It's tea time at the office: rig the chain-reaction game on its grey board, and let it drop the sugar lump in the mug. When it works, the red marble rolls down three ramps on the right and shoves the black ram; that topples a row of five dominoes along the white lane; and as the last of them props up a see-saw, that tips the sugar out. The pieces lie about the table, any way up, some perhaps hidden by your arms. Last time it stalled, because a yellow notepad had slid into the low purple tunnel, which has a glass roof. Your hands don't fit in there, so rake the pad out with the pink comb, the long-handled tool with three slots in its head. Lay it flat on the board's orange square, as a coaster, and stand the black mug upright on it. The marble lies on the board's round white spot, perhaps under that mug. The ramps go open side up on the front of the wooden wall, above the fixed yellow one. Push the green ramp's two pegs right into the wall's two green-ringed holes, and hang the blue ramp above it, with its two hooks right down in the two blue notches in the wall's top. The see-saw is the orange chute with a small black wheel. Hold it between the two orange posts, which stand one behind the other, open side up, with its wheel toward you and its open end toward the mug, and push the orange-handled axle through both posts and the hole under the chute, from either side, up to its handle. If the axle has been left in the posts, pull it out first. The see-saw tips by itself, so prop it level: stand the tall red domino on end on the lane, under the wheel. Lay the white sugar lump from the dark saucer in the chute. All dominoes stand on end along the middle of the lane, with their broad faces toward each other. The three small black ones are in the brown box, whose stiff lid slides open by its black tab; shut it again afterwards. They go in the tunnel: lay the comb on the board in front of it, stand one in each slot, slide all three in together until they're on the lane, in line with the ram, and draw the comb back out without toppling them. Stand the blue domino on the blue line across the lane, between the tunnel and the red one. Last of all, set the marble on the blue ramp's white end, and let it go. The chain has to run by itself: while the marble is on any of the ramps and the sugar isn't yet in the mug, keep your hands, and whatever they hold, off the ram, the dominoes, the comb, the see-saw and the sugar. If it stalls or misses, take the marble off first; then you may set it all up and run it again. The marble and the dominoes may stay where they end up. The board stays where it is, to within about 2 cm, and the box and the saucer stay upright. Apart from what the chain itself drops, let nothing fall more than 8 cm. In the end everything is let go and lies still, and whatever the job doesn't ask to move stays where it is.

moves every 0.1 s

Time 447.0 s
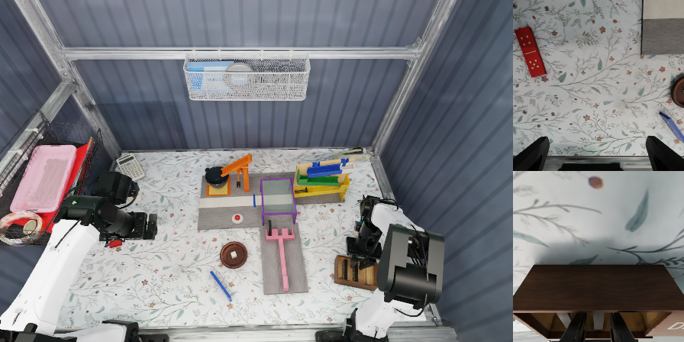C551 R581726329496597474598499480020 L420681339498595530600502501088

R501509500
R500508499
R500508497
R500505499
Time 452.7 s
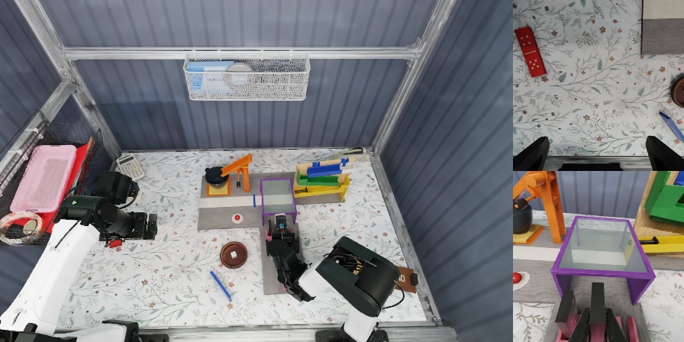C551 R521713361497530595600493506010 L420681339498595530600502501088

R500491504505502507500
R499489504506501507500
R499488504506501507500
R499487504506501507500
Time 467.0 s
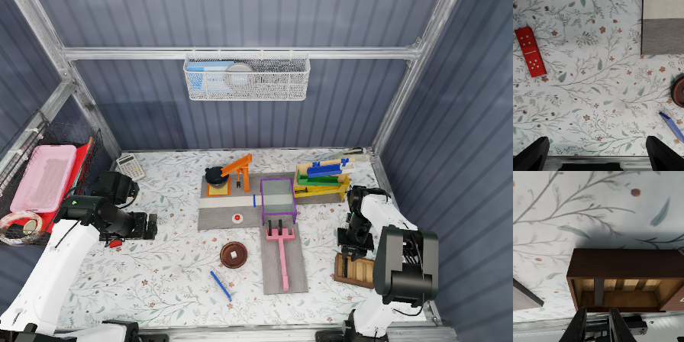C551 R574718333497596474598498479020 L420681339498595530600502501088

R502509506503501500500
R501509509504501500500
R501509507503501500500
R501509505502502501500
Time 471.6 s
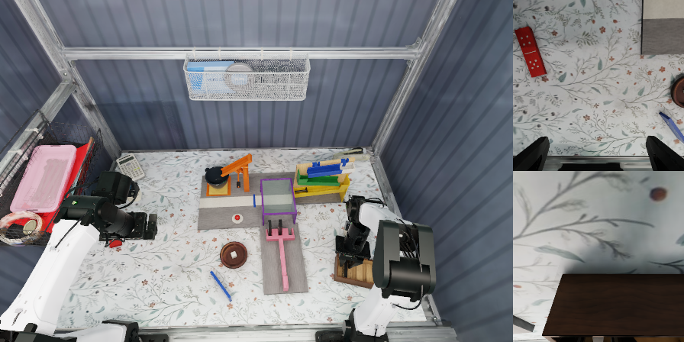C551 R574729331495597475597499477020 L420681339498595530600502501088

hold
hold
hold
R500500499499499500494
R500500499499499500494
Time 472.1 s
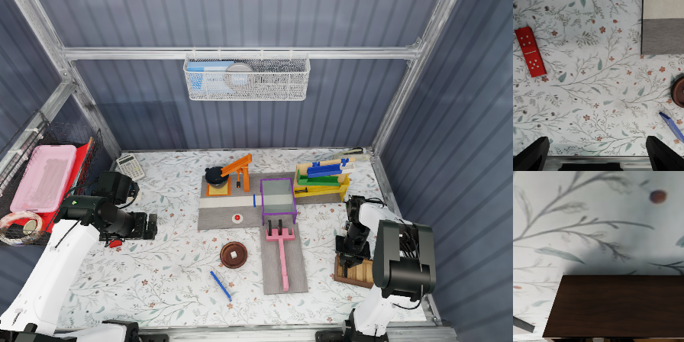C551 R574729332495597475597499477016 L420681339498595530600502501088

R500500499499500500490
R500499500500500500492
R500499500500500500494
R500499500500500500495
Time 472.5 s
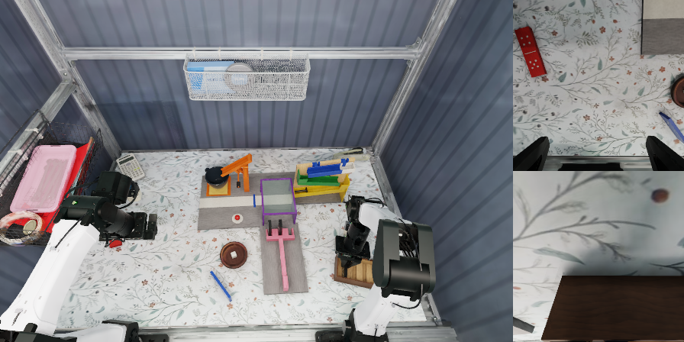C551 R574729331495597475597499477010 L420681339498595530600502501088

R500499500500500500495
R500484499500500500504
R500468498
R499459501502500500500
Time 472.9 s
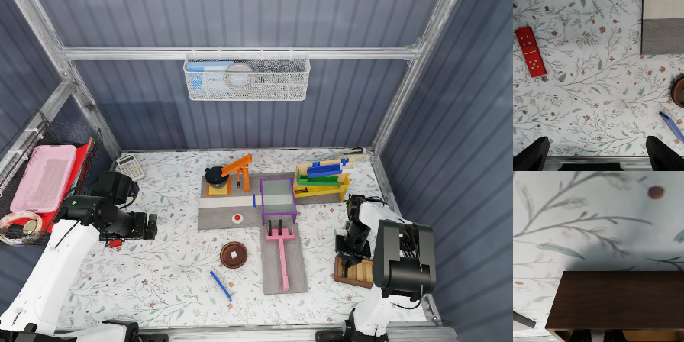C551 R574728331495596474597499477010 L420681339498595530600502501088

R498455505504499500500
R494457507508500499500
R490460509512500499500
R486468509516499498500
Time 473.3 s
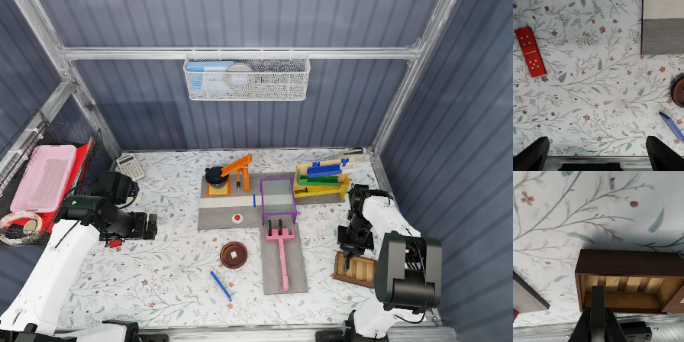C551 R573715335496599483598500478010 L420681339498595530600502501088

R484474510518499499500
R486477514520499497500
R488478519522499496500
R487476524526499496500
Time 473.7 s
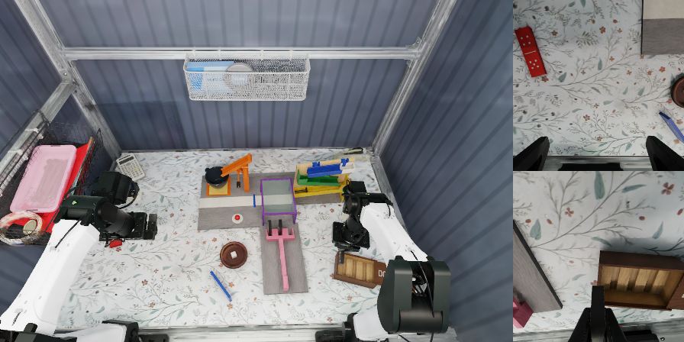C551 R567709338498600501598502481010 L420681339498595530600502501088

R485473526529499496500
R484473526530499496500
R483473527531500496500
R482475528531500496500
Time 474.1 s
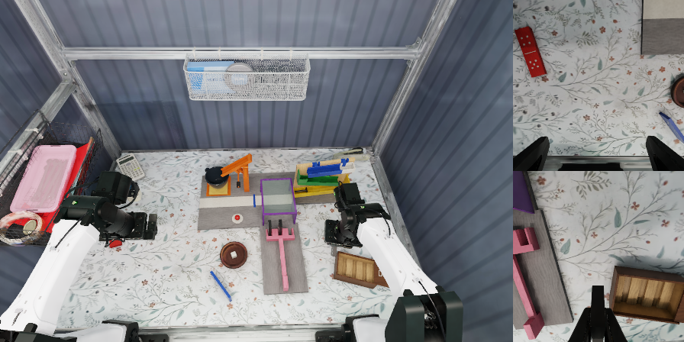C551 R561703342500597525599504486010 L420681339498595530600502501088

R482475529532500497500
R481475531533500497500
R482474532534501498500
R480475533535501498500
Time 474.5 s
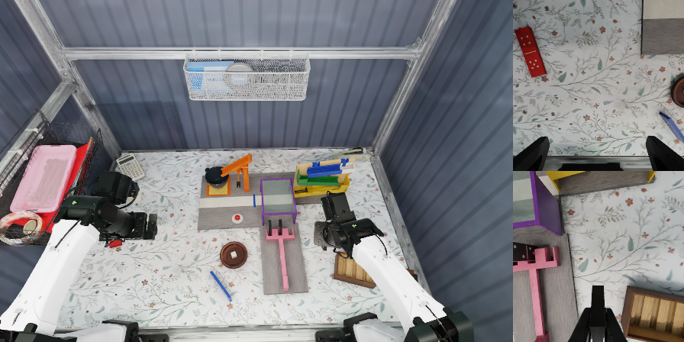C551 R554700346501588547600503492010 L420681339498595530600502501088

R480475533535501499500
R479475534536500499500
R479474534537500499500
R478478534537500499500
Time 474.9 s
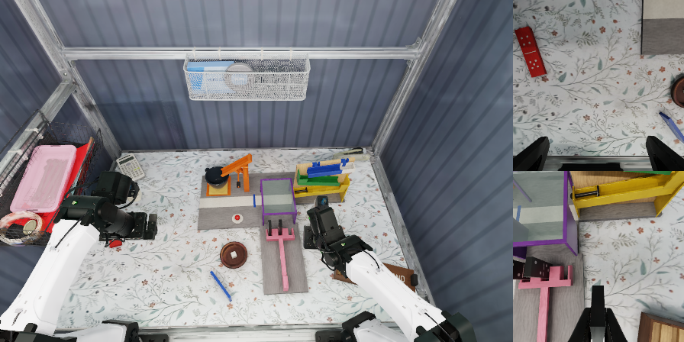C551 R547702351501575566600500498010 L420681339498595530600502501088

R477482534536499498500
R476481534537499500500
R475479534537499501500
R475474533538499503500
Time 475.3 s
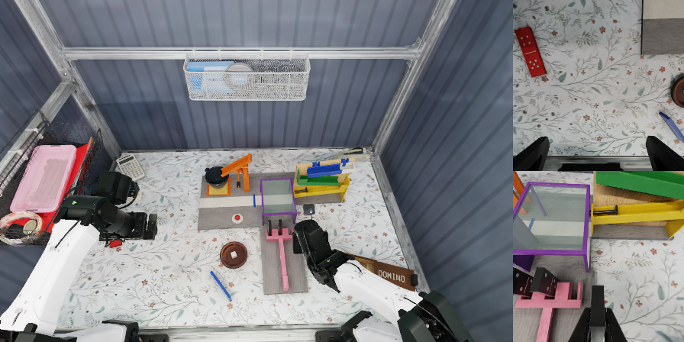C551 R540708355500559581600494504010 L420681339498595530600502501088

R474469532538499505500
R478466529537501508500
R481464526535503510500
R487467520529504510500
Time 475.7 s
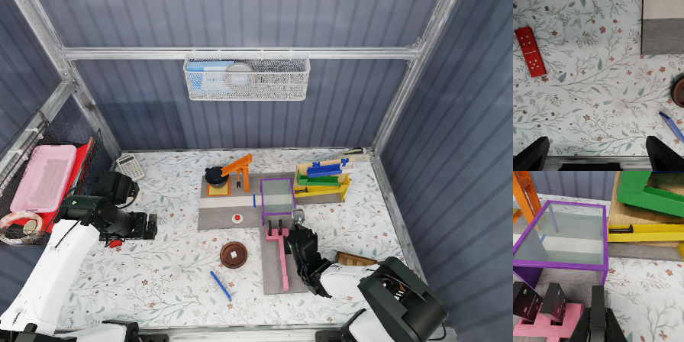C551 R535712360498544590599492506010 L420681339498595530600502501088

R491471515523503510500
R495475510518503509500
R497479507514503508500
R497483505511502506500
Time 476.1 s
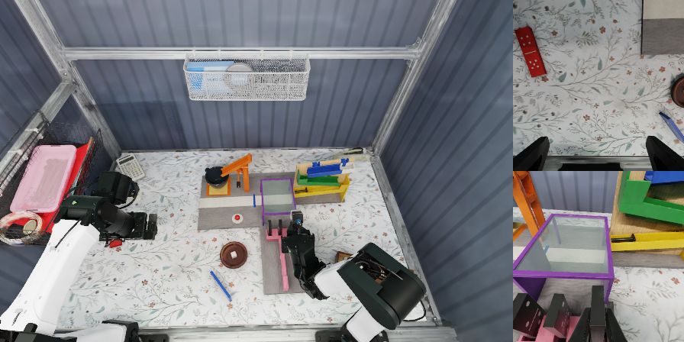C551 R533712362497533594600495505010 L420681339498595530600502501088

R497485504510502506500
R497487504509502505500
R497489503508502505500
R498488503508502505500
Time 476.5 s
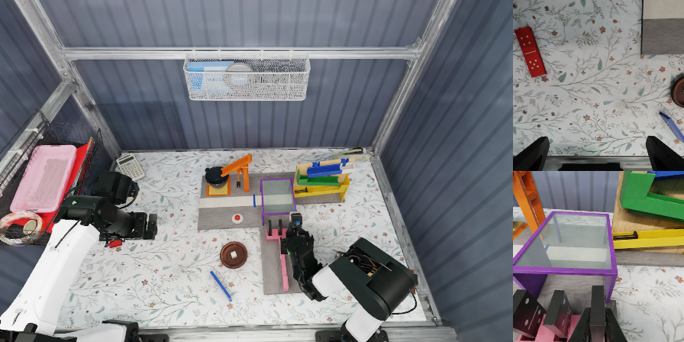C551 R532714362497533594600495505010 L420681339498595530600502501088

R498486503508502505500
R499484504508502505500
R499484504508502504500
R499484503507502504500
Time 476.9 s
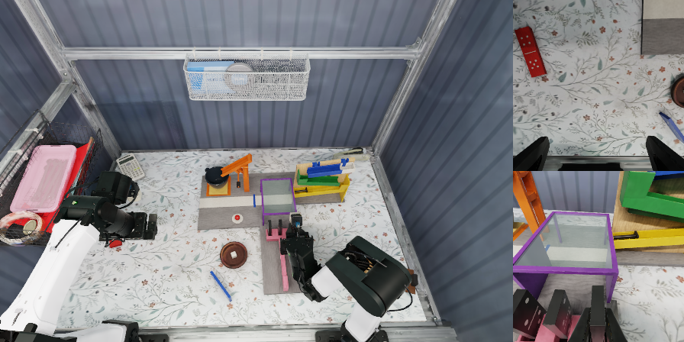C551 R532715362497532595600496505010 L420681339498595530600502501088

R499484503507502504500
R499484503507502504500
R499484503507502504500
R499484503507502504500
R499485503507502504500
R499485503507502504500
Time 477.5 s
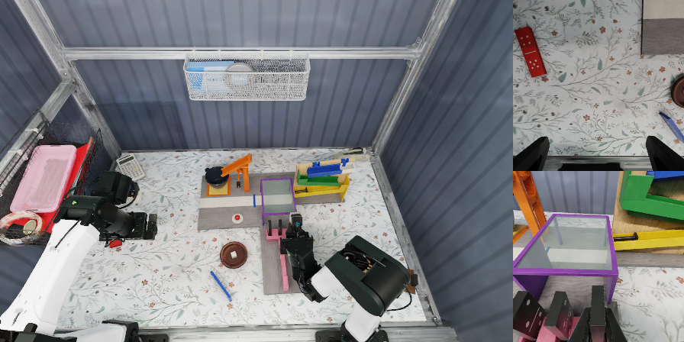C551 R532714362497530595600496504010 L420681339498595530600502501088

R500486503506502503500
R500487503505501503500
R500488502505501503500
R499488502505501503500
R499488502505501503500
R499487503505501503500
R499487503505501503500
R499487503505501503500
R499487503505501503500
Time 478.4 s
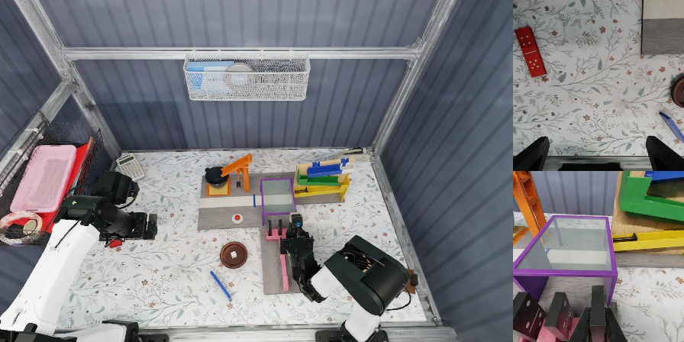C551 R532714362497530595600497504010 L420681339498595530600502501088

R499487503505501503500
R499488503504501502500
R499490502504501502500
R499492501503500501500
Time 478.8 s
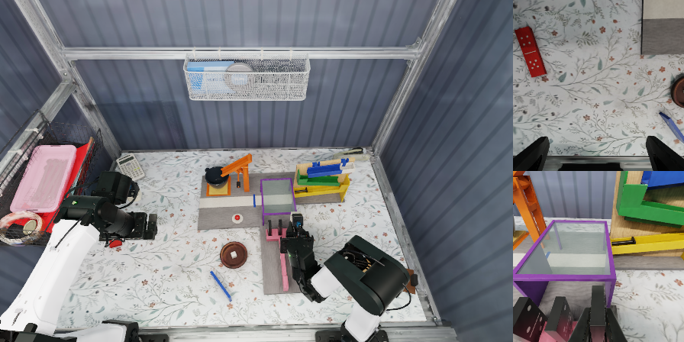C551 R532712363498528596600498503010 L420681339498595530600502501088

R499493501
R499495501
R499496501
R499496501
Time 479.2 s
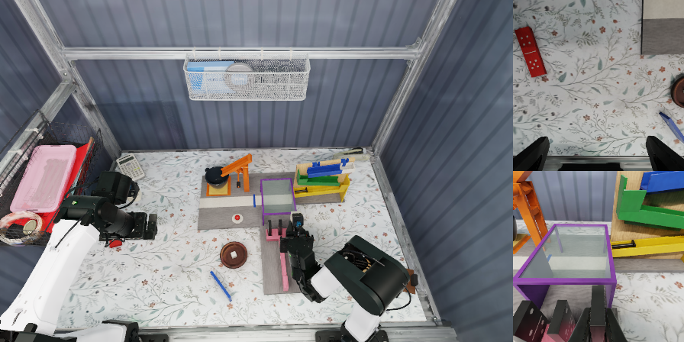C551 R532711363497526596600498503010 L420681339498595530600502501088

R500497500
R500497500
R500497500
R500497500
R500497500
R500497500
R500497500
R499498501
R500499501
hold
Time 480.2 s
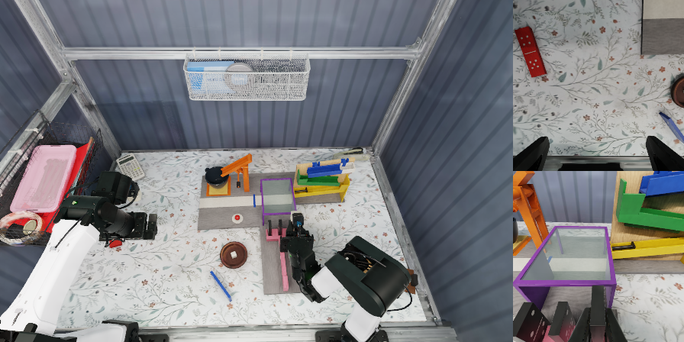C551 R532710363497525597600498503010 L420681339498595530600502501088

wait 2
R499503500
R499506500500501501500
R498510500
R498514500
R499512500
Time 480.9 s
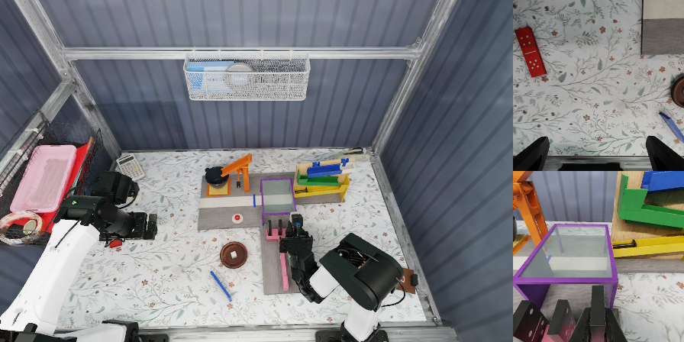C551 R531712363498525597600498503010 L420681339498595530600502501088

R499506500
R499503500
R500504500
R500505499
